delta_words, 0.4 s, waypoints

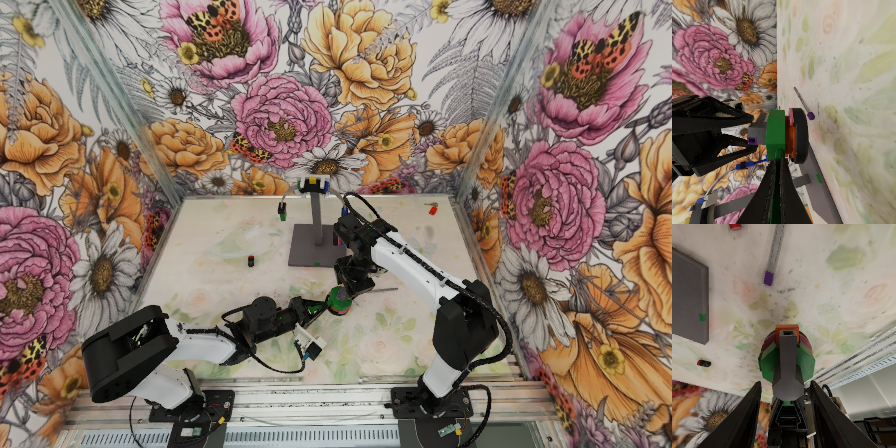R 25 734 385, -27 96 -5, 45 9 -89, 50. L -39 768 349, 85 25 47, -26 96 -4, 7. Camera 887, 0 77 64, 100 0 0

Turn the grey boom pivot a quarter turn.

R left 2 down 16 near 2 ccw 1 close 8 L down 1 tipaway 0 close 7
